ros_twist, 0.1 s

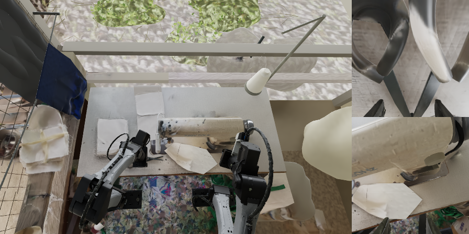R 170 -254 251, 56 -5 -83, -28 -95 -13, 41. L 191 120 14, -1 -13 -99, 100 4 -2, 55. Camera 21 3 1018, 38 -5 -93, -3 -100 4

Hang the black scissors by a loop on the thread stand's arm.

right_twist: {linear: {x: 0.006, y: -0.001, z: 0.016}, angular: {x: -0.07, y: -0.03, z: 0.05}}
right_gripper: {position: 0.042}
left_twist: {linear: {x: -0.004, y: 0.001, z: 0.000}, angular: {x: 0.00, y: 0.00, z: 0.00}}
left_gripper: {position: 0.055}
